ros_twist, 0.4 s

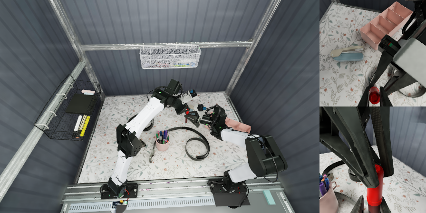R 360 -110 208, 47 88 -10, 88 -47 4, 21. L 363 -106 266, 15 -71 -68, -97 -22 1, 14. Camera -121 69 871, 64 -1 -76, -4 -100 -2

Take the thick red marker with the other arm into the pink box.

right_twist: {linear: {x: 0.000, y: -0.001, z: -0.002}, angular: {x: 0.00, y: 0.02, z: 0.01}}
right_gripper: {position: 0.003}
left_twist: {linear: {x: 0.000, y: 0.001, z: -0.001}, angular: {x: 0.00, y: 0.00, z: 0.00}}
left_gripper: {position: 0.007}
